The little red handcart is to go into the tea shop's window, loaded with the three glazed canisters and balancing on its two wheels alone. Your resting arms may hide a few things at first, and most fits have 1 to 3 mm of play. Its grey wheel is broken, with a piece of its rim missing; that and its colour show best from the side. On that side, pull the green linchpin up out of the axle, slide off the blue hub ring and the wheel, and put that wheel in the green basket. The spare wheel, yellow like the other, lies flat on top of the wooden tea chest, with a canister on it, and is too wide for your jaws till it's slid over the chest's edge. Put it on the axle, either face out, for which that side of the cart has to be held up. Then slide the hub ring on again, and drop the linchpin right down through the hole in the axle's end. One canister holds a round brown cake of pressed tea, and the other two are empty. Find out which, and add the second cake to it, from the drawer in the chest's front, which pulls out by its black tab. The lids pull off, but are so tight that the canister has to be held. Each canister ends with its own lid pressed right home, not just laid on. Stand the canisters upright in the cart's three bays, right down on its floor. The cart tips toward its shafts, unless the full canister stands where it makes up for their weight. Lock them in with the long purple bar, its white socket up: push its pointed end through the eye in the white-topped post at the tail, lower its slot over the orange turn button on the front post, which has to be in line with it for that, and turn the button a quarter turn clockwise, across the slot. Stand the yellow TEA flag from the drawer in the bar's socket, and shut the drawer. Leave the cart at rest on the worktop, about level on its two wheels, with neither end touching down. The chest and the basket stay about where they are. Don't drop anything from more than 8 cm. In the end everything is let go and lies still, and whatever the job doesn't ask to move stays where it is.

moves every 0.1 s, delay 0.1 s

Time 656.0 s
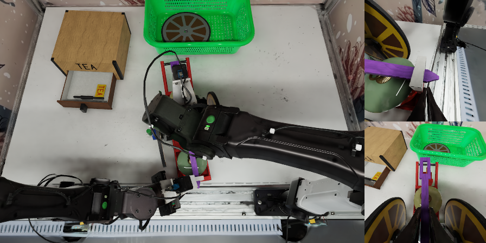C570 R498636313489567573598497518014 L505656261583549525529499404000

R505499497
R503498498
R502498500
R500498501
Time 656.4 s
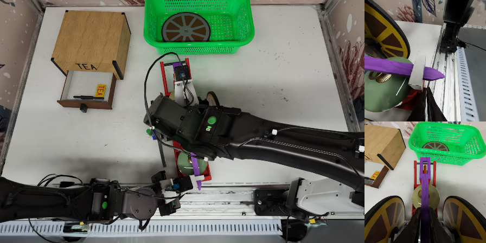C570 R500636312490568573598497517014 L505656261583549525529499404000

hold
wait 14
R499502501 L487498493499506503500
R499504501 L473497485499512506500
R499507501 L459493483498522517500
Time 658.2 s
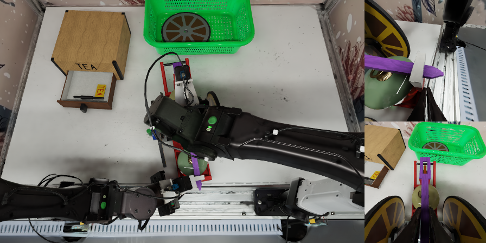C570 R500636312490568573598496517014 L504656261583550525529499404000

R500510500 L450498483498530530500
R501511500 L439500492496526542500
R502511499 L430499493493523547500
R501509499 L422498497490511547500
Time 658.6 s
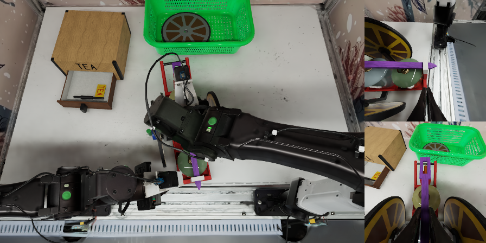C570 R499636313489567574598497517014 L494643262579560511513502401000

R502509499 L416496503488500544500
R502512499495501499490 L419489510488492538500
R501514500492501498490 L424483518489487534500
R501517500489500498490 L438483530490485527530
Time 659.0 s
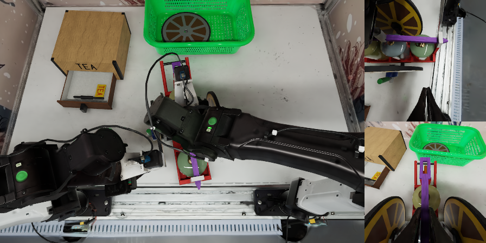C570 R499636313489567574598497517014 L474634270553584511519501402000

R500519499486500498490 L452485538490485522530
R500518497488500498490 L469492548491487515521
R500517496490500497490 L483492553493489508500
R500516495492500497490 L494491559496490502500
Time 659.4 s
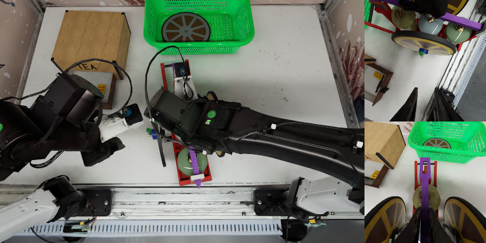C570 R499637313489571570598498517014 L459628287531594516543501410029

R500515495493500498490 L500489563498490498500
R500515496493500498490 L504486565500489496500
R500515496494500498490 L506487567501489495500
R500512497495500498490 L507489558500490495500
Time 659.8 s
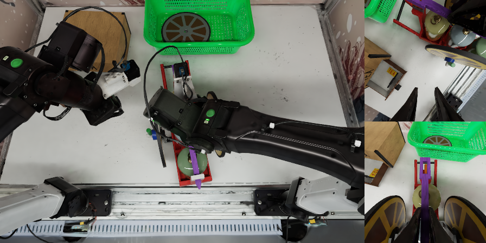C570 R499638313489573568598498518014 L457625308526595518557500418029

R501511497496500499490 L506491549500491496500
R501510497496500499490 L505494529499494496500
R501510497497500499490 L505497514499497496500
R501510497497500499490 L504500503498498497500
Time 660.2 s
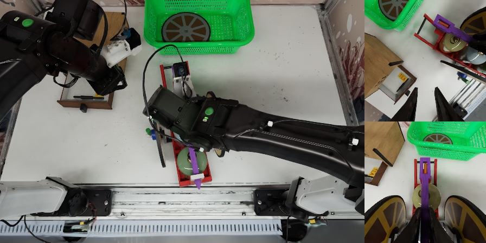C570 R499638313489574567598498518013 L458623322526594522563500423029

R501509497497500499490 L504500501498499497500
R501509497497500498490 L504500501498499497500
R501509497498500498490 L504500501498499497500
R501509497 L503500501498500498500
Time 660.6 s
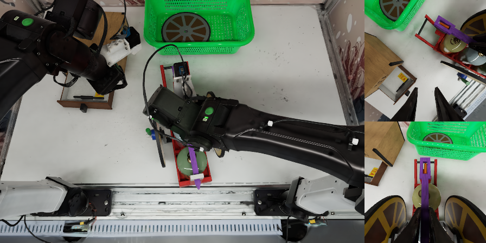C570 R499639313489574566598498517013 L458623322526594522564500423029

R501509497 L503500502
R502509497
R502509497
R502509497
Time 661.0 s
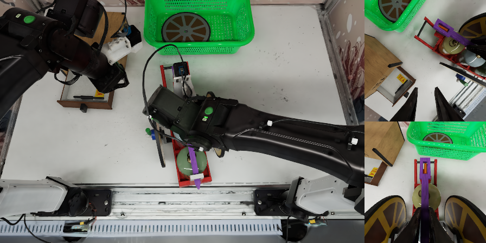C570 R499639313490574566598498517013 L459623323528594521564498423029

R502509497
R502509497
R502509497
R502503499
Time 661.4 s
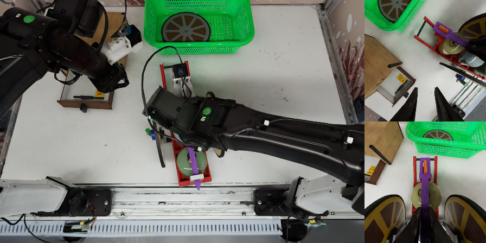C570 R499641312491576565598497517013 L459623323528594521564498423029

R501495500
R501496500
R501496501
R501496501
R500496505
R499496509
R498496513
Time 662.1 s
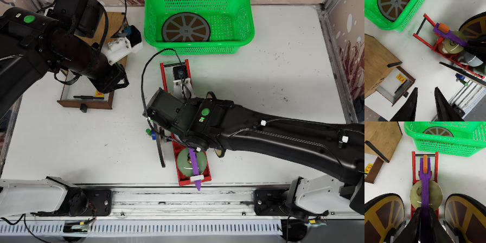C570 R499642312491576564598497517014 L459623322528594520564497423029

R496496517
R495495514
R493496510
R492496506
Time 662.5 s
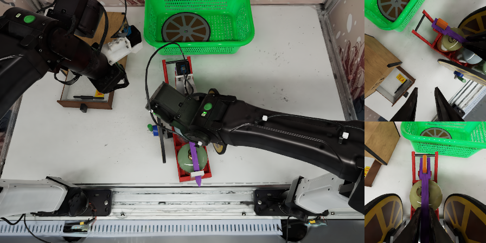C570 R501642315492576565599497515014 L459623322528594520564497423029

R491496505
R491496505501498501522
R491496505501498501522
R492496504501498501518
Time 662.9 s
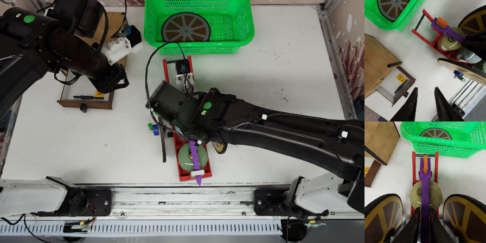C570 R500642316492576564599496516025 L459623322528594520564497423029

R493495503
R496496502
R498497501
hold
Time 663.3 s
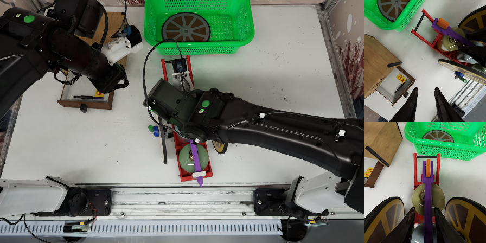C570 R498641317491575565598497518034 L459623322528594520564497423029

hold
R501485496
R502469491
R507456489500494500500
R513449486499488500500
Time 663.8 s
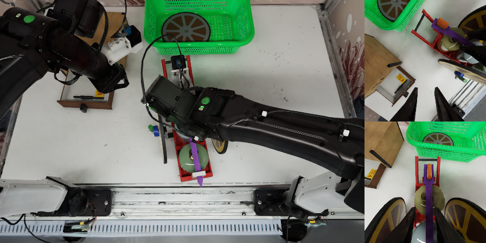C570 R498637317490575565598498518034 L459623322528594520564497423029

R522452487499475499500
R526458492499464498500
R530469497500456497500 L516503508500485500500
R530483495501451496500 L532505517499471500500
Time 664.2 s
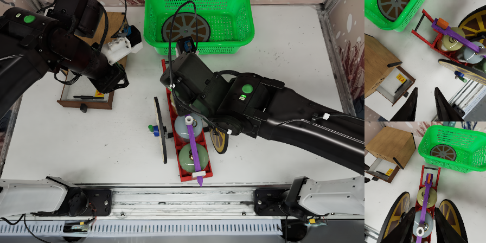C570 R503620316474574562593501538034 L459623323527594520565497424029

R525495490501446498500 L547508525499459500500
R521500487502443501500 L553508530500452500500
R522505485503442504500 L549508533501446500500
R522507481504440507500 L546506533502442500500
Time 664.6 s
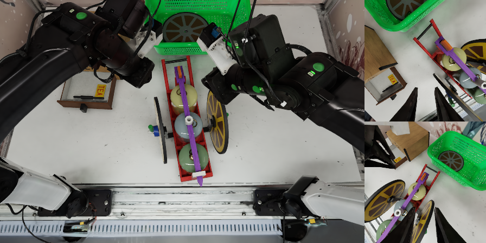C570 R517617320453575547570499572034 L474626328518595525585498448029

R523510477504440509500 L540507529502444500500
R522511474503440510500 L535509524500446501500
R518511474501444510500 L521515514499456502500
R514504474501449512500 L510521507499466503500
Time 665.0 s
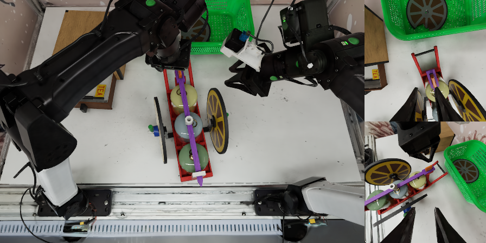C570 R530621322434572521529499596034 L493628338505595532600497494029

R505496472501463511500 L496527497498478504500
R498493471500476510500 L493527496499487504500
R494491473498486508500 L494520497500493503500
R494491479497492507500 L496514497500496503500
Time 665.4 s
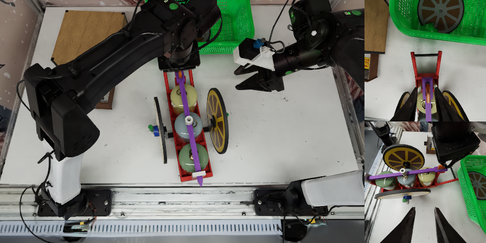C570 R534623321427569501497495600034 L494635339497595530599499515029

R495492484496496506500 L498505499502498502500
R495493486495498505500 L498503499502498502500
R496494488495499504500 L498503498501499503500
R498496491497500503500 L497504497501499503500
